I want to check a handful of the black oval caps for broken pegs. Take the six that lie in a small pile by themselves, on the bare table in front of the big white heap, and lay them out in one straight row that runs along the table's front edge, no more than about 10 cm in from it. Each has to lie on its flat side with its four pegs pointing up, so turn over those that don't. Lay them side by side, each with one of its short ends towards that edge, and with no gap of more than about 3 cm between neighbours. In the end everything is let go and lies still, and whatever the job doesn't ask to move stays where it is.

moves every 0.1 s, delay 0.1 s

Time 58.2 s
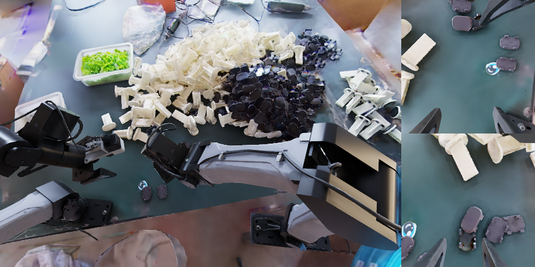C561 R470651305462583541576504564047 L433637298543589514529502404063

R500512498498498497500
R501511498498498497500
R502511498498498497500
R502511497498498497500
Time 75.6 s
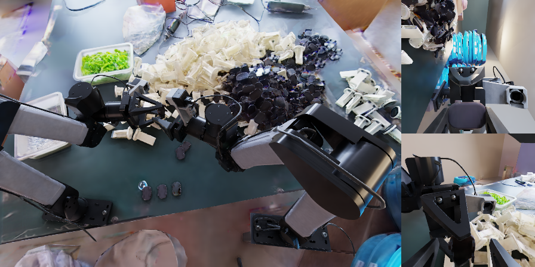C561 R468617331413501549549501587067 L470617331600499500499400500042

hold
hold
hold
hold
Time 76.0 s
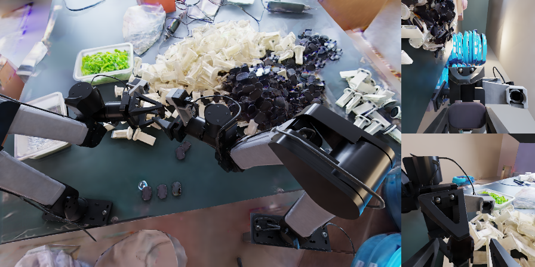C561 R468617331414501550550501586067 L470617331600499500499400500042

R500500499500499500460
R500500499500499500460
R500500499500499500471
R501500500500499500491
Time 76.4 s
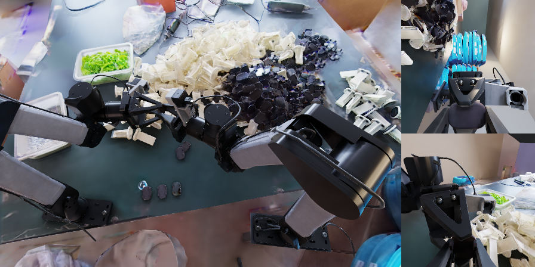C561 R467617331413501550550501587027 L470617331600499501499400500042

R501500500500499500492
R501500500500499500492
R500500500500500500493
L500501499500501500521
L500501499500501500521
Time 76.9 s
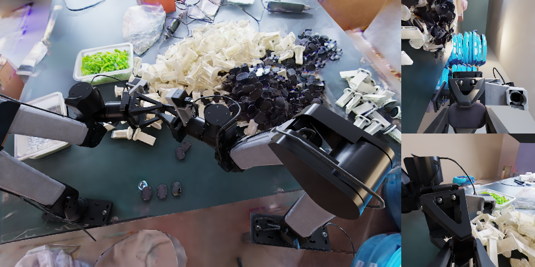C561 R467617331413501550550501587027 L470617331600499501499400501047

L500500499500501500515
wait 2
L500498499
R506503497499500499490 L495499498
R512506495498501498490 L490499498501501500500
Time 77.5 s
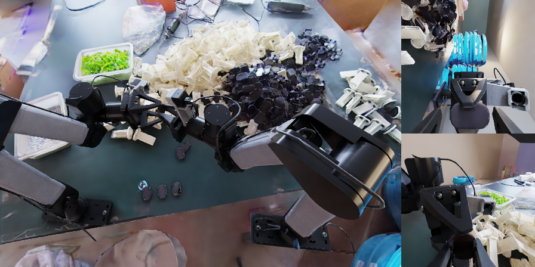C561 R467617331413501550550501587027 L470617331600500501500400501062

R519513487491504494490 L481503492501502502500
R526519480485507489490 L476505487501502504500
R525518478482510488490 L475502472505503507500
R522520481481512487490 L477498461510505509500
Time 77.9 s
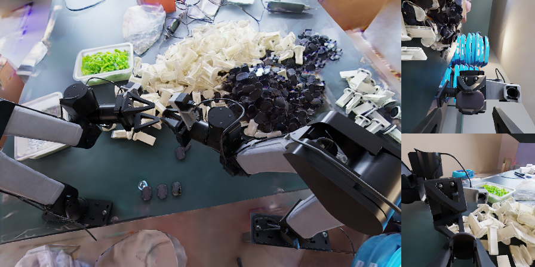C561 R472618327415510552553504585027 L463620330600504503504400502062

R516528483481510487490 L483499461510505508500
R517534484480511485490 L484506458507505510500
R518533485480511486490 L484514455502505512500
R517527484481511487490 L483512451502505513500
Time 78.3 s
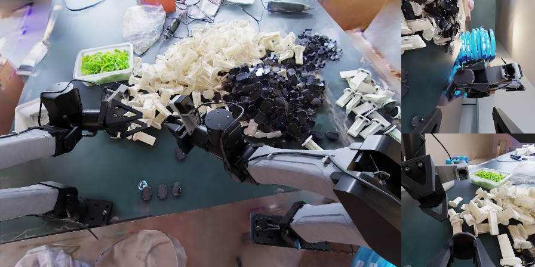C561 R475623322421527555560511580027 L457617319599512501512402487062

R516521484482511488490 L484506449504505513500
R515517485482512488490 L484501449506505513500
R513511487484511490490 L484500452507504513500
R514510487484512490490 L484500452508503513500
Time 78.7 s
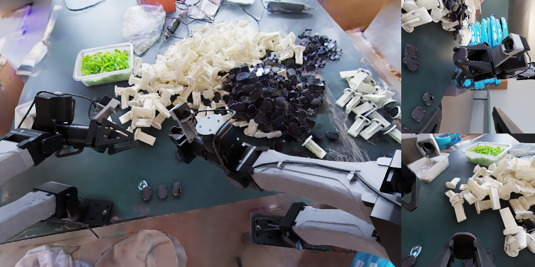C561 R477628316429545555566516573027 L452618305597524499523405478062

R515512485483512489490 L483499451509503514500
R515511486485511490490 L485497456508503512500
R516510484484512488490 L487494463508503510500
R518512481482514487490 L489493468508502509500
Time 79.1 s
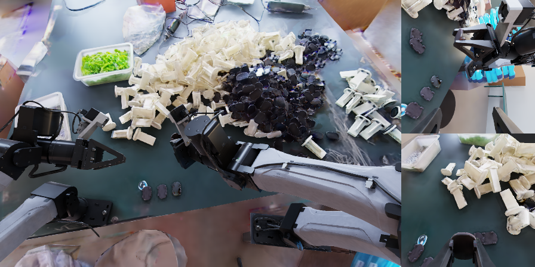C561 R479631312439559552574519565027 L448617293594535500533411467062

R517512478480514486490 L492494477506501506500
R520515477479515484490 L495493485504501503500
R522520477478516482490 L498494492
R524525476477516481490 L499493495
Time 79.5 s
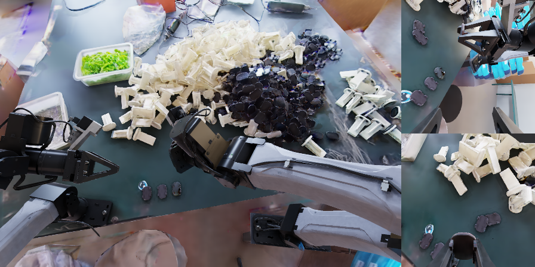C561 R479631306450574545581522554027 L446618288592539501537414464062

R525526474477515480490 L500492497
R526525474477515480490 L500491497
R525522473477514480490 L500492498
R525521472477514480490 L500495498
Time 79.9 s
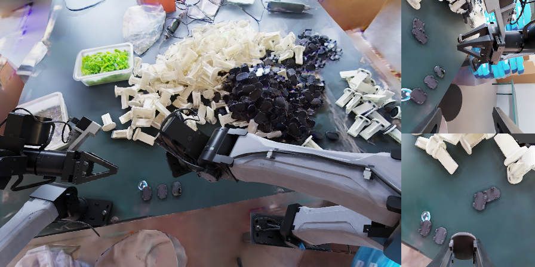C561 R482636300467588533590519539027 L446616288592540501537415463062

R524521469476513480490 L500497498
R524520467476513480490
R523521466475513481490
R523520467476513481490
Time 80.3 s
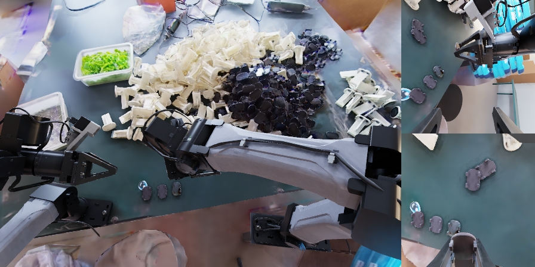C561 R483640295482597517596513526027 L446616287592540501537415463062

R522525471479511483490
R521529474482508484490
R520522479487506488490
R517513484491504490490
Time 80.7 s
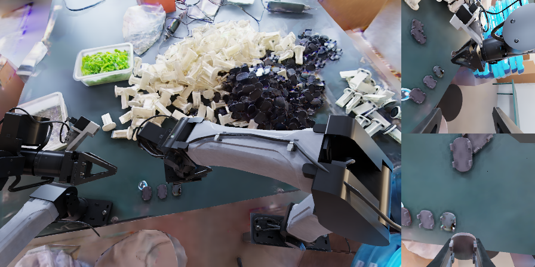C561 R485647290493600503598506517027 L446616287592540501537415462062

R517506487494503492490
R517505489495502492490
R517505489496502492490
R517505489496502492490
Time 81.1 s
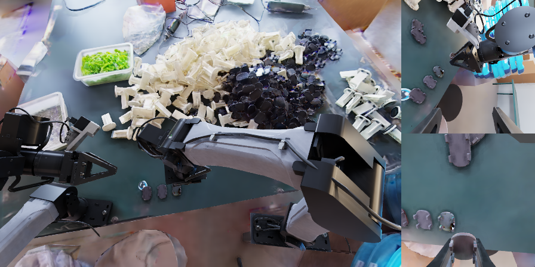C561 R485648289493600502599506515027 L446616287592540501537415462062

R513513491496501493490
R508519493497501495490
R506519495498500497490
R502518496
